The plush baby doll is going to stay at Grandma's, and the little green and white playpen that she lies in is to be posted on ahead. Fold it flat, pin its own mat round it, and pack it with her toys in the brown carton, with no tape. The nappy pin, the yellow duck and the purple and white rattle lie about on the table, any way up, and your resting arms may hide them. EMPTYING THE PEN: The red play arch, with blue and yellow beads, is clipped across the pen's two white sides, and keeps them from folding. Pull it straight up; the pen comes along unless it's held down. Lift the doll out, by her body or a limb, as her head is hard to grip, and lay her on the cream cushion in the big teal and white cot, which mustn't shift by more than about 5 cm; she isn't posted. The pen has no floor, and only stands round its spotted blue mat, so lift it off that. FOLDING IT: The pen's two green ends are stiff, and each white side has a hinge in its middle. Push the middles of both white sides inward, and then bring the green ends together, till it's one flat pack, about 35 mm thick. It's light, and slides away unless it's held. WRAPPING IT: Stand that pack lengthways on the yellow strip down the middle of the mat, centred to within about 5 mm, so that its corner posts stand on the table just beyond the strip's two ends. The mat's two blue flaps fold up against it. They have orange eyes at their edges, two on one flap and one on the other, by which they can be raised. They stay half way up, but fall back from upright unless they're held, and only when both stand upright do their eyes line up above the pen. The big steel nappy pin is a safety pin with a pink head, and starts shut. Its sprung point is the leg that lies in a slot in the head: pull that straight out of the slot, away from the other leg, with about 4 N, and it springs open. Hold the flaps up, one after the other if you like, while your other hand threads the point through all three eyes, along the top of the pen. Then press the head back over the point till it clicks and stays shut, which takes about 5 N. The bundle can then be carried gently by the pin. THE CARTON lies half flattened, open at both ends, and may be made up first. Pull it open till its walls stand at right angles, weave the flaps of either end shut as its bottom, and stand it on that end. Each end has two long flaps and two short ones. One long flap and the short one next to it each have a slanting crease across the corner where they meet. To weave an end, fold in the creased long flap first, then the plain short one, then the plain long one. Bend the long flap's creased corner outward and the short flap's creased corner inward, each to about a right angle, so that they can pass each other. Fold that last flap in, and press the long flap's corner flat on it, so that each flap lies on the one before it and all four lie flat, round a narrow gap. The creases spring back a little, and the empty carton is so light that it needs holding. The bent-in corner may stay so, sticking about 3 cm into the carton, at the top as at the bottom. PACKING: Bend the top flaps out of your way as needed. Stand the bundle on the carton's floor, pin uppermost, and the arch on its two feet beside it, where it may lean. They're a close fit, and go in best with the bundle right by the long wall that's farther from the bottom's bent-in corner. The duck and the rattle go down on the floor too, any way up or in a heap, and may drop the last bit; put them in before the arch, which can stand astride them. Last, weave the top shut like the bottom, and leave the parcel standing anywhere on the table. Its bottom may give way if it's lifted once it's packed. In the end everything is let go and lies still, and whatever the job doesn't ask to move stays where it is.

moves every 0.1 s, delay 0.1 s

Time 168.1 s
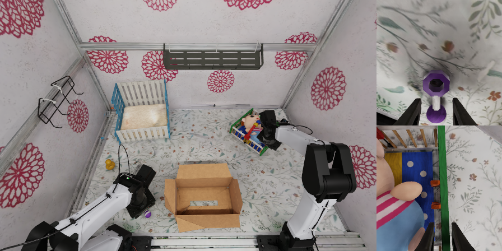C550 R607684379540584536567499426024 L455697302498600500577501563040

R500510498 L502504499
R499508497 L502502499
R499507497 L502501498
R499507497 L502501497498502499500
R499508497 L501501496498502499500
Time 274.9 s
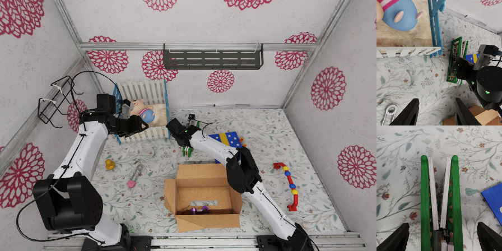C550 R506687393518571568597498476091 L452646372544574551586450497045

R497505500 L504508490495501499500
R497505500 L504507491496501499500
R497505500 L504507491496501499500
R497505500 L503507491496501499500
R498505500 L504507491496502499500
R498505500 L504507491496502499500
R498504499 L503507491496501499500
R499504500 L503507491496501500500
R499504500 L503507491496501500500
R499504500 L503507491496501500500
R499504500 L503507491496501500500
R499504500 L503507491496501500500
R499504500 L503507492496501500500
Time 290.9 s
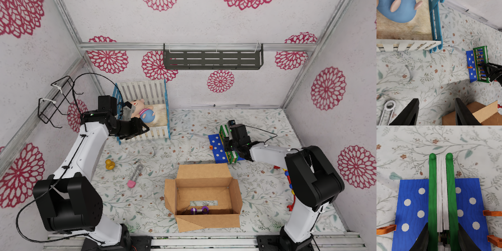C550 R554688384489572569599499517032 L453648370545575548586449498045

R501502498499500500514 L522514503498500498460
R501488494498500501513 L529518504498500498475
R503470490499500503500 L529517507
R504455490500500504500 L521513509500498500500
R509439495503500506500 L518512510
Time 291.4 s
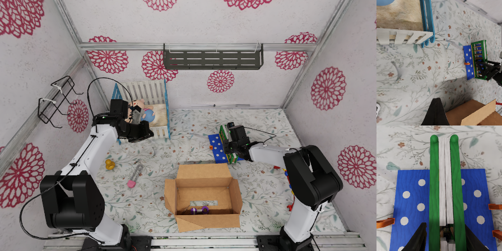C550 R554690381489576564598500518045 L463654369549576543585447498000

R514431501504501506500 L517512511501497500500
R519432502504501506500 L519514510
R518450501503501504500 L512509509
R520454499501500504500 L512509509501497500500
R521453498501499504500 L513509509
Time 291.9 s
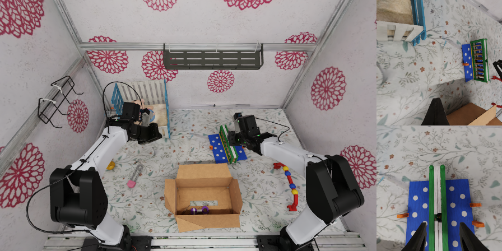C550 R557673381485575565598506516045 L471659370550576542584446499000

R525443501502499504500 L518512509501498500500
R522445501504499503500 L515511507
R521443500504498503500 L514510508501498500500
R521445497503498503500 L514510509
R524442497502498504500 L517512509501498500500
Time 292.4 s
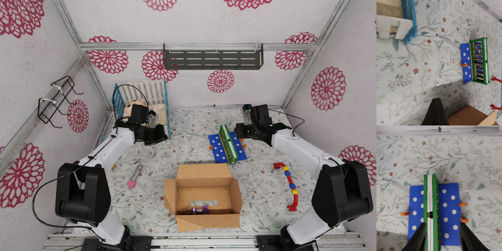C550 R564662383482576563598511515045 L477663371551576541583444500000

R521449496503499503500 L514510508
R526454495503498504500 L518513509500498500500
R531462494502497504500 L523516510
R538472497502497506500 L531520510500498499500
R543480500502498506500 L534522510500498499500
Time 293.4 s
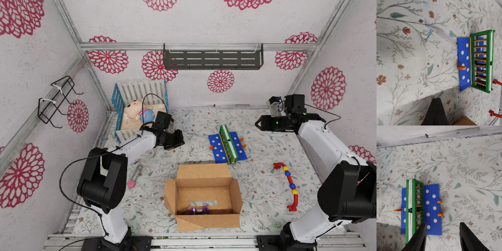C550 R588657385473576559596525512045 L497677373553577535581442503000

R521516506506496503500 L516507511502497500500
R526520507506497504500 L520509512502498500500
R522515506505497503500 L518504512503498499500
R509519504504497504500 L522504514503498499500
R496521503505496505500 L527506515503498498500
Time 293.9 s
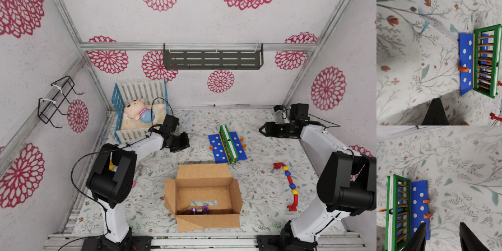C550 R596669386469576557594531511045 L503683373554578533581442505000

R493514502505496504500 L523504515504498498500
R489518502504497505500 L525508513503498498500
R485519503504498506500 L526508514503497498500
R487512502504498506500 L522504515503497499500
R486515502503499506500 L525505514503498499500
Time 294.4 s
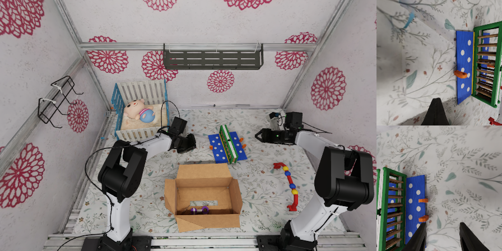C550 R593681385463575555592536513045 L512688374555577532580440506000

R488512503504500506500 L523505513503498499500
R488512503504500506500 L523504514503497498500
R491507502504499505500 L516503512503497499500
R493503504504499504500 L514502511503497499500
R494500504505499504500 L513499512504498499500
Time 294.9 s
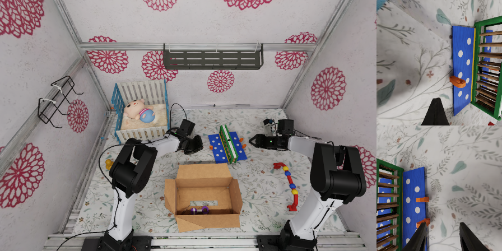C550 R588690384458573553590542512045 L519693375556577530579440507000

R494501503504499504500 L513499513504498499500
R494503500503499504500 L513500511504498499500
R495502500503499503500 L512500510503498499500
R495501501503499503500 L511500510503498499500
R495500501503499503500 L511499511503498499500
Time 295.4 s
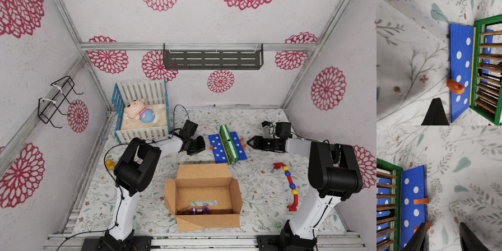C550 R586694385456572554588545512045 L523695376557577530579439507000

R495500501503499503500 L510499511504498499500
R496499500503499502500 L509498510504499500500
R497496501503499502500 L507497509504499500500
R498494501503499501500 L505496509504499500500
R498494500503499501500 L504496509504498500500
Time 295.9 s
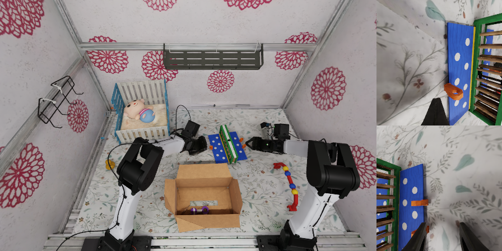C550 R585696385455571554588547512045 L525696377558576530578438508000

R498494500 L504496509503498500500
R498494499 L504496509503498500500
R498494499 L504496508503499500500
R498494499 L503497507503499500500
R498494499 L503497507503499500500
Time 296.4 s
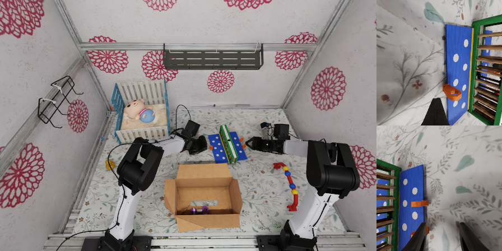C550 R585696385455571555588547512045 L525696377558576530578438508000

R498494499 L502498507503498501500
R498494499 L502498508503498501500
R498494499 L502498508503498501500
R498494499 L503498507503499500500
R499494499 L503497507503499500500
R499494499 L503497507503499500500
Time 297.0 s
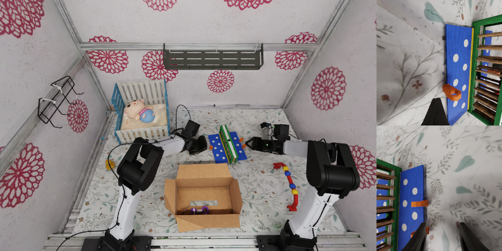C550 R585696385455570555587547512045 L525696377558576530578438508000

R499494499 L502498507503498501500
R499494499 L502498507503498501500
R499494499 L502498508503498501500
R500494499 L503498507503499500500
R500495500 L503497507503499500500
R501496500 L503497507503499500500
R501498500 L502498508503499501500
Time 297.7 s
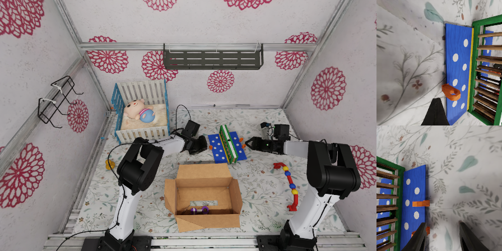C550 R584695385453569555587548513045 L525696377558576530578438508000

R501498500 L502498508504498501500
R501498501 L502497508504498501500
R501498500 L502498507503499501500
R501498500 L503497507503499500500
R501498500 L503497507503499500500
R502498501 L503498507503499501500
R501498501 L502498507503499501500
R501498501 L502498507503499501500
R501499501 L502498507503499501500
R500500500500500499460 L503500508503499501500
R498502500500500499460 L504502508503499501500
R497504500500501499475 L505504507503499500500
R497505500 L505504505
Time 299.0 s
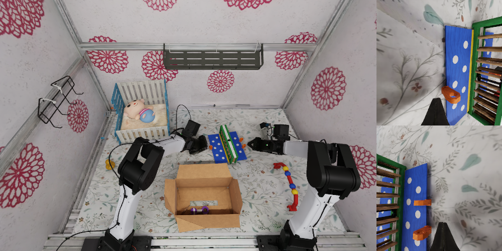C550 R583695384452569554586548514001 L525696378557576530578438508000

R498505502 L506504506503500500500
R499505504502503499500 L506504506
R499503505502504499500 L508503506
R497502505502504498500 L511500507
R496501506502504498500 L514496507503500499500
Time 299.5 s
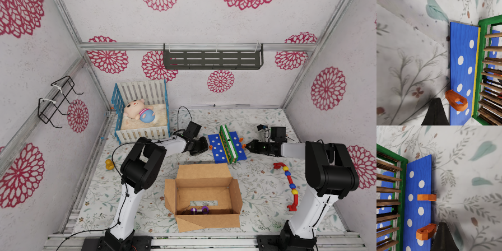C550 R580697382451569553586549515000 L527699378557576530578438507000

R497499507502504498500 L515495507503499499500
R500492507502504498500 L511490506
R499485507502503498500 L508485505
R498479506502503498500 L510478504
R496476506502502499500 L512473505
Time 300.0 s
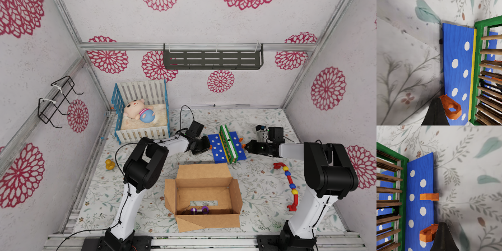C550 R578697382453570554587548513000 L529698379556577531579439508000

R494476505 L514468505503500498500
R493478505 L517465505504501498500
R491479505 L520464505505501497500
R488479505 L523463505505501497500
R486480504 L526464504505501496500
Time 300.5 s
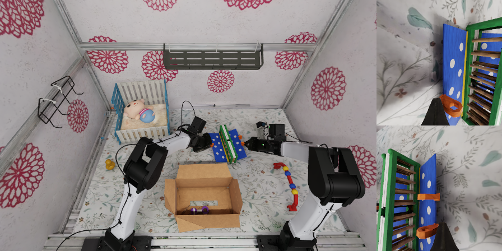C550 R577690381454570555587548513000 L530694380554579530581441510000

R484482504 L529464504505501496500
R483484503 L531470503504501496500
R483487502 L531476502504501497500
R484490501 L526487501
R484492501499503499500 L519497501
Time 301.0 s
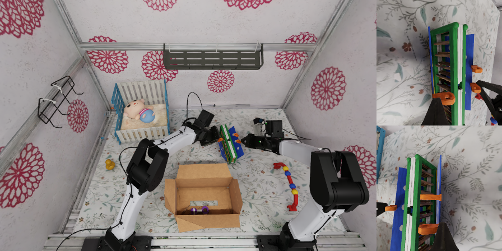C550 R570682381452568556586548516000 L540681382558574533578437504000

R495488503498503499500 L505494500498499502500
R506484504498504498500 L495488499498498502500
R519480506498505498500 L483484497498498502500
R527474509500504498500 L477476496
R530476511501504498500 L475473497
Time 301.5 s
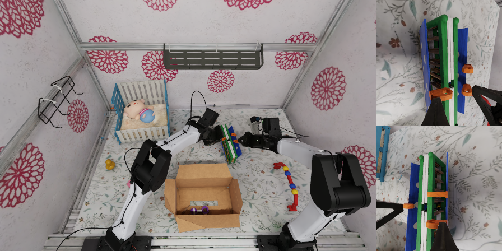C550 R566679380451569553586549515000 L543680381558576531578438505000

R527481510502503498500 L474470499
R520488507 L479472500503500499500
R516491506 L484477499503501499500
R516488508502501498500 L487482497
R517487510503501498500 L487483496
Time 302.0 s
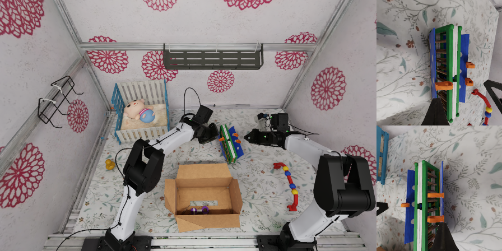C550 R573675381452570553586549513000 L536676381556576531579439507000

R517488510503501498500 L486481497
R515490509503502498500 L487479498503500499500
R513492509503502498500 L489478500503500499500
R510492509503502498500 L492480500503500499500
R509492509503502498500 L494482500503501499500
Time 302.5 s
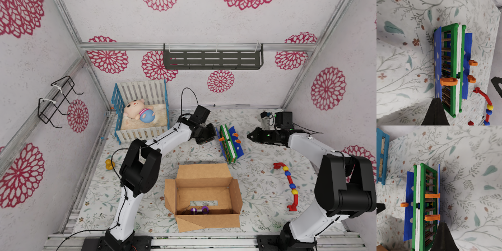C550 R576673381452570553586549513000 L533676379556577530579439508000

R509492509503502498500 L494483500503501499500
R509492509503502498500 L495482500503500499500
R509492510503502498500 L494483500503500499500
R509492510503502498500 L494482501503500499500
R509492510503502498500 L494482500503500499500
R509492510503502498500 L494482500503500499500
R509493510503502498500 L494483501503500499500
R510492510503502498500 L494483501503500499500
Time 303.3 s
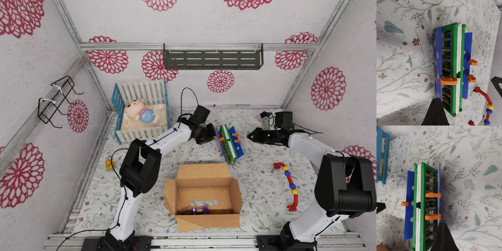C550 R576673381452570553586549514000 L533676379556577530579439507000

R510493510503503498500 L494483501503500499500
R510493510503503498500 L494483501503500499500
R509493510503503498500 L494482501503500499500
R509493510503503498500 L495484500
R509493510503503498500 L497489500
R510493510503503498500 L499496499
R509493510503503498500 L499499499
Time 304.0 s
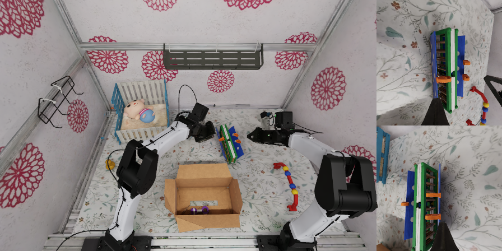C550 R576673381452570553586549514000 L532671380557575532578438506000

R509494509503502498500 L499500499
R508495508502502498500
R508495508502502498500
R507495508502502498500
R507497507502502498500
